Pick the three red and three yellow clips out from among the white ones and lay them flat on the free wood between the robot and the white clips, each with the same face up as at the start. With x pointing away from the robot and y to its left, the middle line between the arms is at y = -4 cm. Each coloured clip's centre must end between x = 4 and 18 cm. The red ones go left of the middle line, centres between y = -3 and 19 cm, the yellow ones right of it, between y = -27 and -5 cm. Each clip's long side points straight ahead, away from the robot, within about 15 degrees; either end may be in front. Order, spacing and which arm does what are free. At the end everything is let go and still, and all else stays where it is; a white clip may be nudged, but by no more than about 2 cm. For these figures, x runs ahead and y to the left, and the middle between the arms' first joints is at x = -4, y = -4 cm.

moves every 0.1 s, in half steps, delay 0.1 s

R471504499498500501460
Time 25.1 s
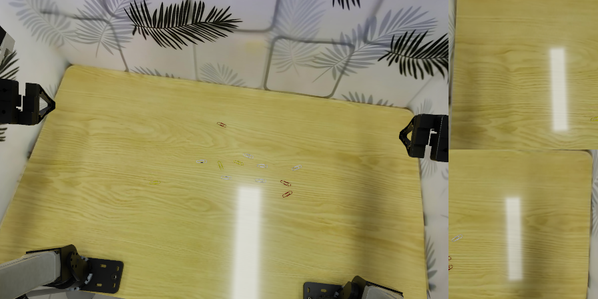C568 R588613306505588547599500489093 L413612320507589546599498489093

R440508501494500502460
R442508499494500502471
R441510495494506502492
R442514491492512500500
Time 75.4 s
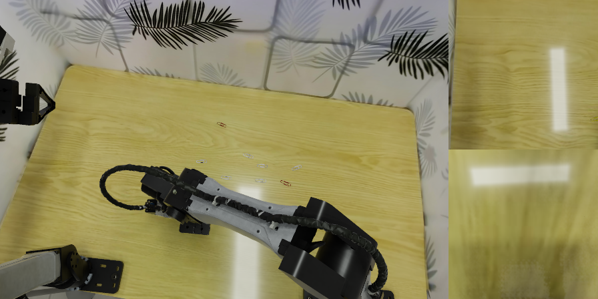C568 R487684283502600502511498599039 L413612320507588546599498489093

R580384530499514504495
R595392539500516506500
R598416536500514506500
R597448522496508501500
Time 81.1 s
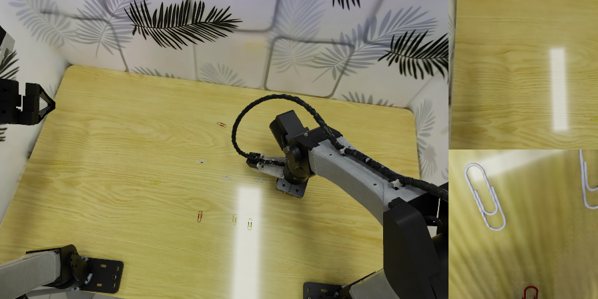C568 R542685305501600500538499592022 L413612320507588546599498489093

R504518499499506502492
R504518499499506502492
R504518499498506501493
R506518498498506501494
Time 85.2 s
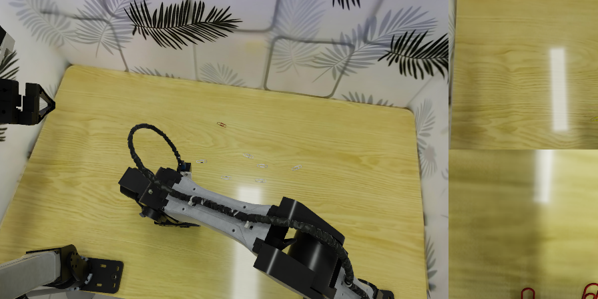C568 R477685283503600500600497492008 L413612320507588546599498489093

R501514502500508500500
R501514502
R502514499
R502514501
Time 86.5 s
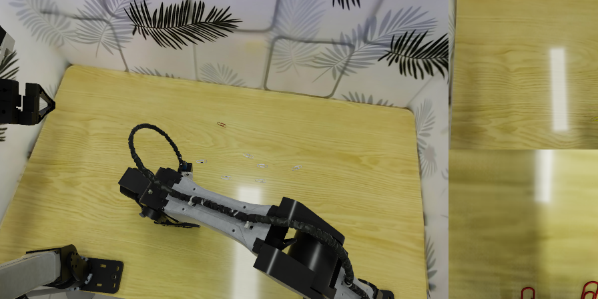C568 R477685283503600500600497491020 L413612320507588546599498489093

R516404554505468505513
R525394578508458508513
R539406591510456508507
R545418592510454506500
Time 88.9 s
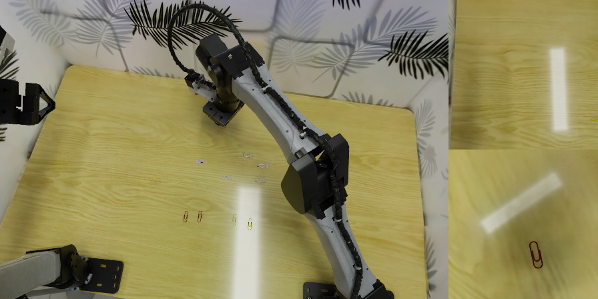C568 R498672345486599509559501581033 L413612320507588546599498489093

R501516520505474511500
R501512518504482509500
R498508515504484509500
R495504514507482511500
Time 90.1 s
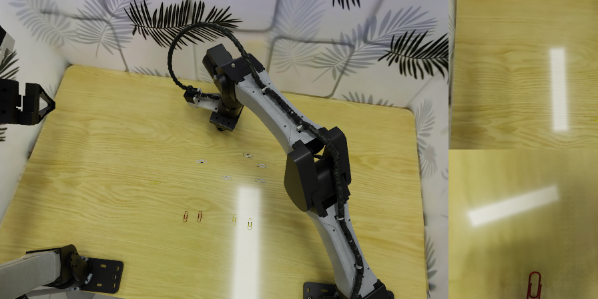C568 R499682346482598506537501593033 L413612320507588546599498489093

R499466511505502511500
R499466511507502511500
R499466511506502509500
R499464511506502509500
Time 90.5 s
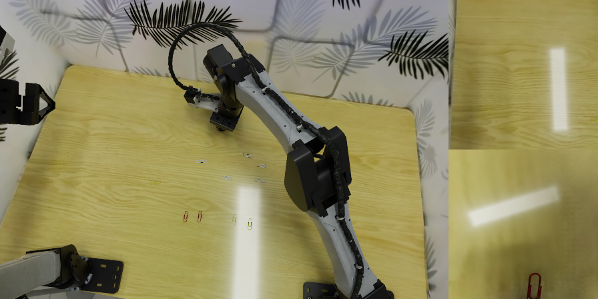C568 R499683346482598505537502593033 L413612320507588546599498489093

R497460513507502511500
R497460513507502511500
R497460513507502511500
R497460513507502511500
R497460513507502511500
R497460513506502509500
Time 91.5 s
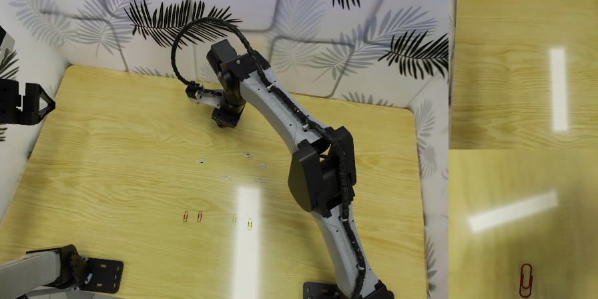C568 R499679348479597508538501593033 L413612320507588546599498489093

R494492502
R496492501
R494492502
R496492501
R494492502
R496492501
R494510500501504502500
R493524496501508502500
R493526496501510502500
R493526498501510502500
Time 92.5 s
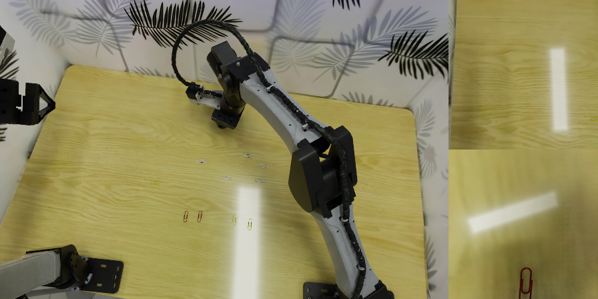C568 R500683347479598507539502592033 L413612320507588546599498489093

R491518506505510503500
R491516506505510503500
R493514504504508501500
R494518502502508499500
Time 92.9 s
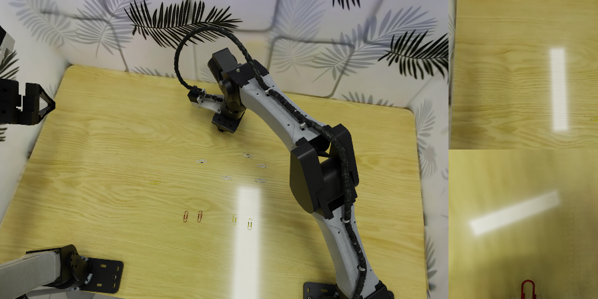C568 R499685347478597509542501591033 L413612320507588546599498489093

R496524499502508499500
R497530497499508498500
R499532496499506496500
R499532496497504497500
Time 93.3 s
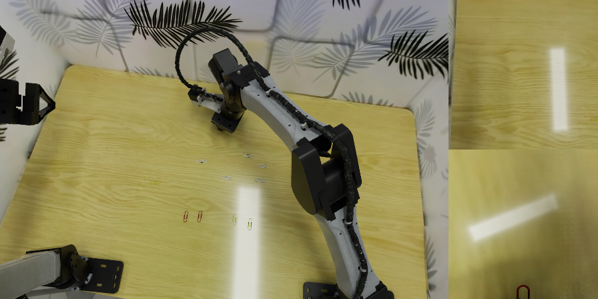C568 R499685348477597511544500590033 L413612320507588546599498489093

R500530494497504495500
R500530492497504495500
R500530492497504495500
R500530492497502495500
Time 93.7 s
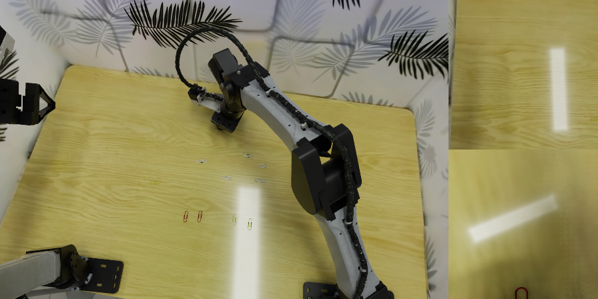C568 R499685348477597512545500589033 L413612320507588546599498489093

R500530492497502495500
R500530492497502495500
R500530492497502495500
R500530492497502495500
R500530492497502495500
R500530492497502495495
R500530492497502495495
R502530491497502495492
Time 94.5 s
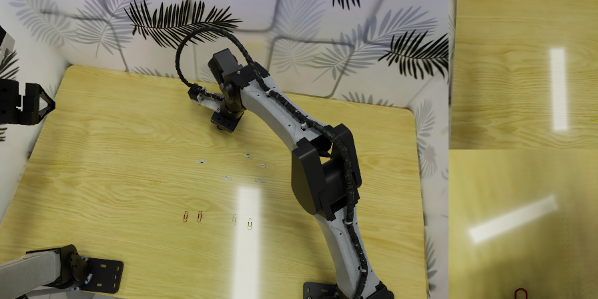C568 R498685349476596512545500589029 L413612320507588546599498489093

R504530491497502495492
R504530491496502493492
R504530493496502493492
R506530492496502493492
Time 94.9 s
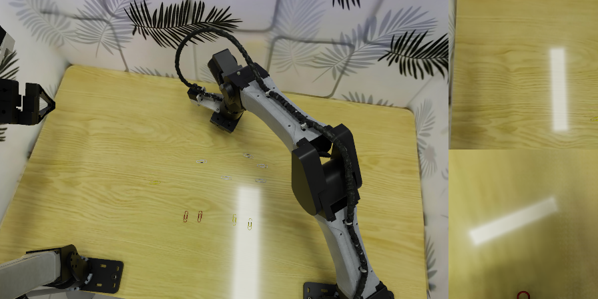C568 R498685348476596512545500589018 L413612320507588546599498489093

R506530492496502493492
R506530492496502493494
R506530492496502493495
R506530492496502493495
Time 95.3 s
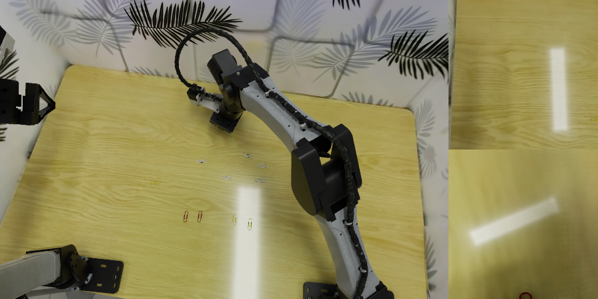C568 R497685348475596512545501589008 L413612320507588546599498489093

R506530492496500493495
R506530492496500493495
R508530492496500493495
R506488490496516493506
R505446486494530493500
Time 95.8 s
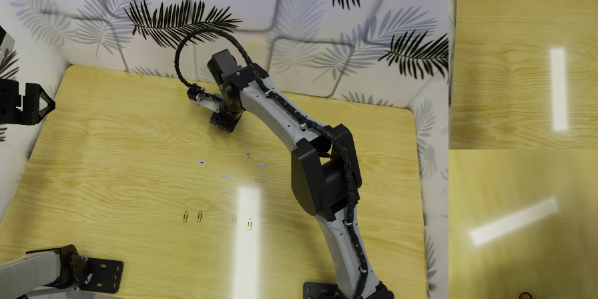C568 R497685348475596512546501589008 L413612320507588546599498489093

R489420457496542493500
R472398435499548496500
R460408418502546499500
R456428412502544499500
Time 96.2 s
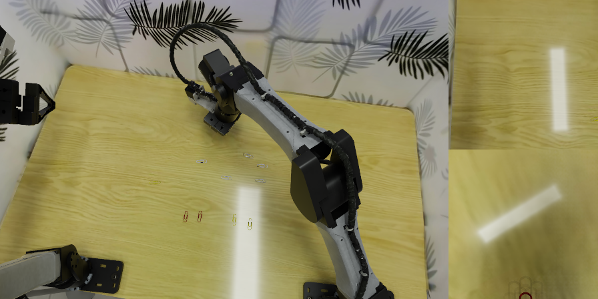C568 R494675340481597514562500578008 L413612320507588546599498489093

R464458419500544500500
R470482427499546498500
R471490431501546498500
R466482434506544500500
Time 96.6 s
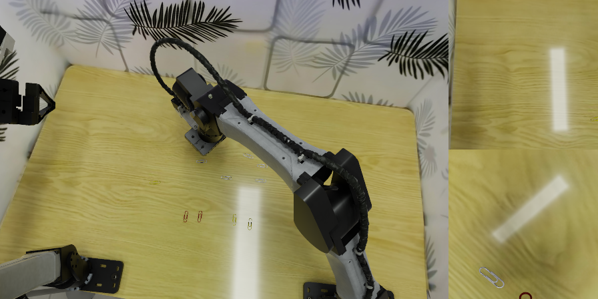C568 R488673325487598514575501566008 L413612320507588546599498489093

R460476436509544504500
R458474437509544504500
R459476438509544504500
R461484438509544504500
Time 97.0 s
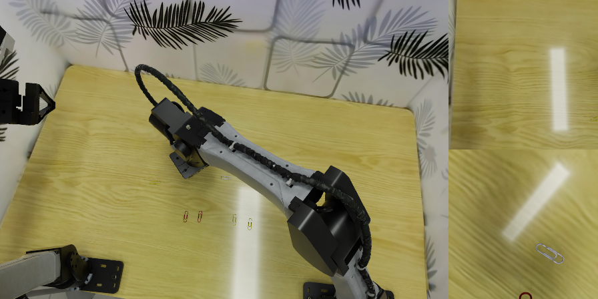C568 R481673312490598517585500553008 L413612320507588546599498489093

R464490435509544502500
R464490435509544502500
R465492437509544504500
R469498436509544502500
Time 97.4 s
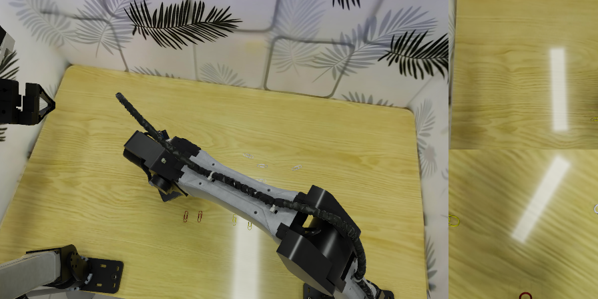C568 R473674299493598519592499538008 L413612320507588546599498489093

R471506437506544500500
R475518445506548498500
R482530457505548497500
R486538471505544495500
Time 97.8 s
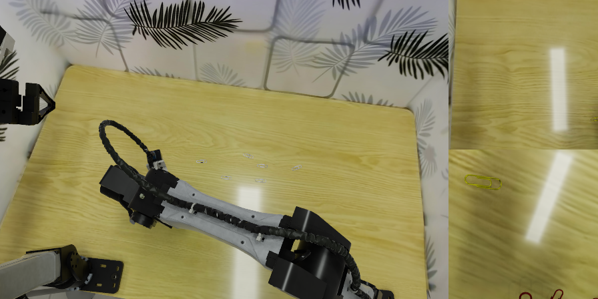C568 R467675287494597522598501521008 L413612320507588546599498489093

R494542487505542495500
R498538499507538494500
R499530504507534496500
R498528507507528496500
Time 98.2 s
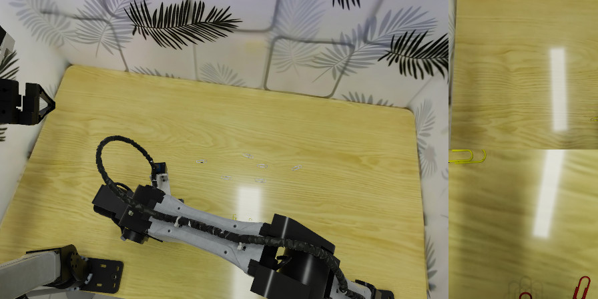C568 R467681284500598521600500503008 L413612320507588546599498489093

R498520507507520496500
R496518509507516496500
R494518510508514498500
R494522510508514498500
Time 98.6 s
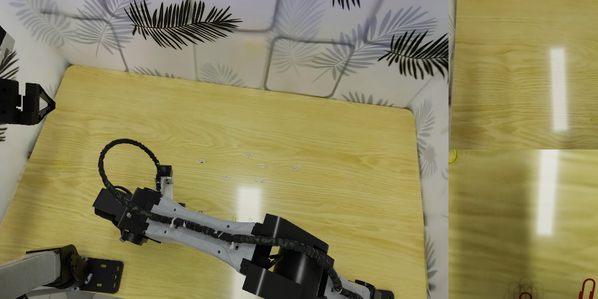C568 R467684284502598521600500494008 L413612320507588546599498489093

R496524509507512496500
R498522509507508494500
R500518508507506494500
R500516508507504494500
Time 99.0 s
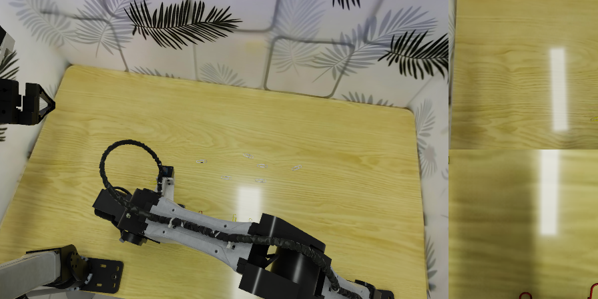C568 R467685284502598522600501490008 L413612320507588546599498489093

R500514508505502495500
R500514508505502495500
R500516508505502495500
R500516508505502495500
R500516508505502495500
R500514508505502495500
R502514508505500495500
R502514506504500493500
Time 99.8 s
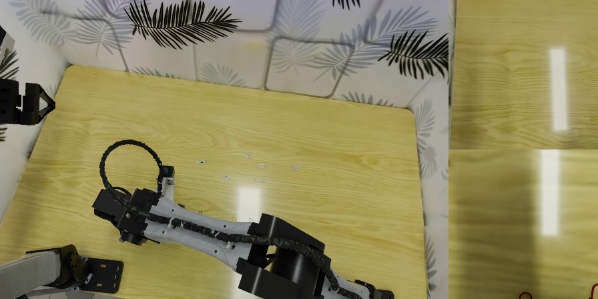C568 R466685284502597522599501489008 L413612320507588546599498489093

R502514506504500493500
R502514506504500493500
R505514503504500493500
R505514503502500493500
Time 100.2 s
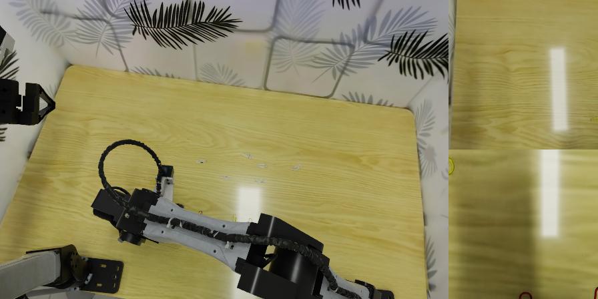C568 R466685285502597523599501489008 L413612320507588546599498489093

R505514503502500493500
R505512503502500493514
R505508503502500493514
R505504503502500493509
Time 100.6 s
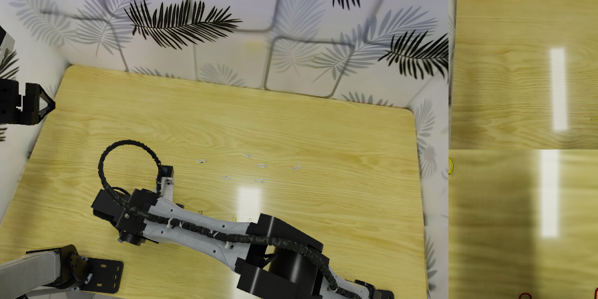C568 R466685285502597523599501489021 L413612320507588546599498489093

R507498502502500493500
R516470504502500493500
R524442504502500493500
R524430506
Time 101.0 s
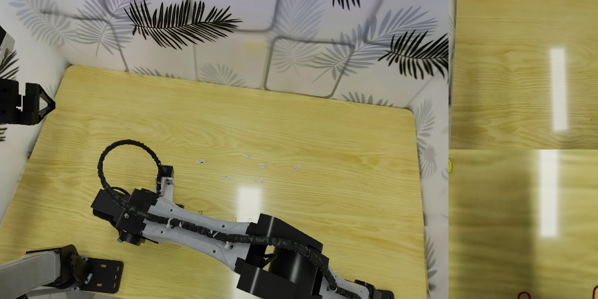C568 R467684284504597523599499489021 L413612320507588546599498489093

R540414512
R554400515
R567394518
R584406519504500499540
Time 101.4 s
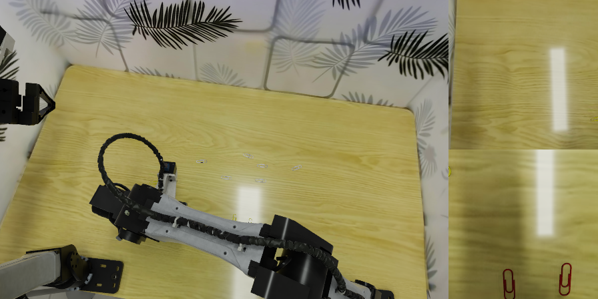C568 R471674285503597523599500488021 L413612320507588546599498489093

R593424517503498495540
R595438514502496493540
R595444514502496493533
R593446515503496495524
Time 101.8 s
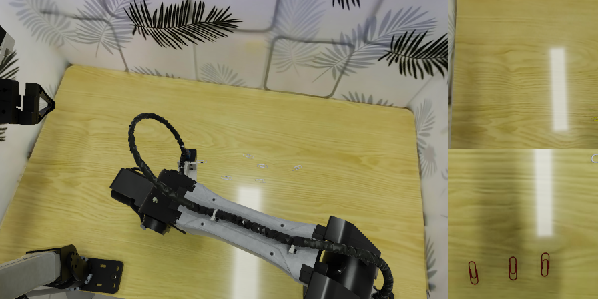C568 R484665288503597523599500487085 L413612320507588546599498489093

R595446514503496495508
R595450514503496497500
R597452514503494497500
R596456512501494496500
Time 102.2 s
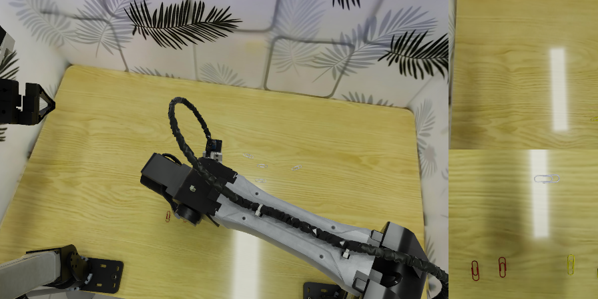C568 R497658291503597524599500487093 L413612320507588546599498489093

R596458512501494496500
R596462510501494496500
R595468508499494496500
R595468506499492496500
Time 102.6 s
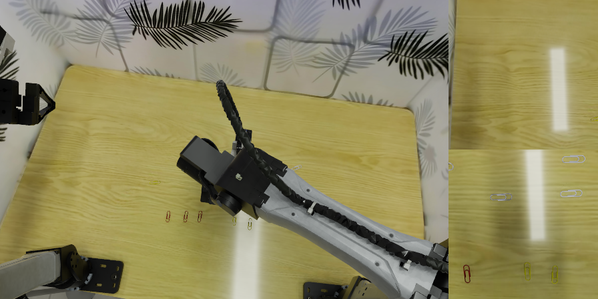C568 R511653294504597525599500486093 L413612320507588546599498489093

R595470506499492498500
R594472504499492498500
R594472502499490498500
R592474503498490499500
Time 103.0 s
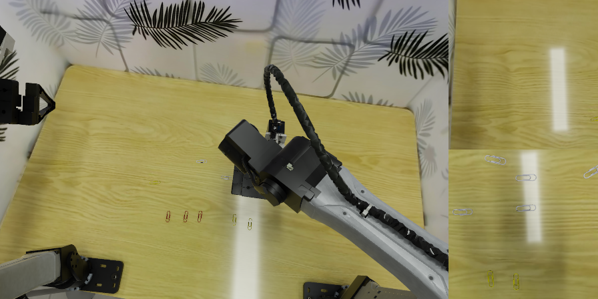C568 R526649297504596526599500485093 L413612320507588546599498489093

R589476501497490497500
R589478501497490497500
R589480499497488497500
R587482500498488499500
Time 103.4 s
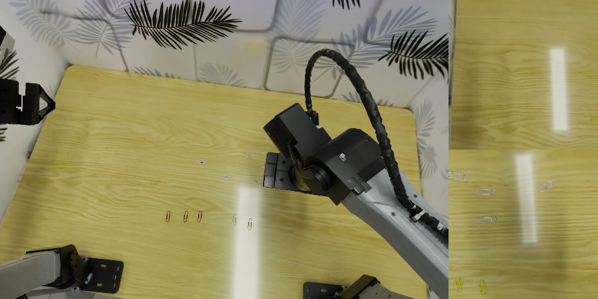C568 R541646299505596526599499484093 L413612320507588546599498489093

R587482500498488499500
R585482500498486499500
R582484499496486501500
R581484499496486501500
